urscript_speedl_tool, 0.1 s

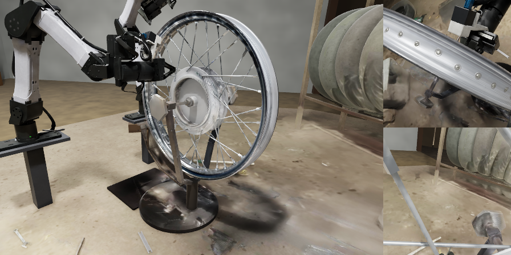R -63 89 840, 73 1 68, 67 -19 -71, 0. L -117 -91 978, 25 56 -79, -82 55 13, 92. Camera 593, 1 33 95, 100 -3 0

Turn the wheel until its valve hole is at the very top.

speedl(in_tool([0.000, 0.000, 0.000, 0.03, -0.04, 0.01]), a=5) # right
rq_move(255) # right
speedl(in_tool([0.000, 0.000, 0.000, 0.00, 0.00, 0.00]), a=5) # left
rq_move(0) # left
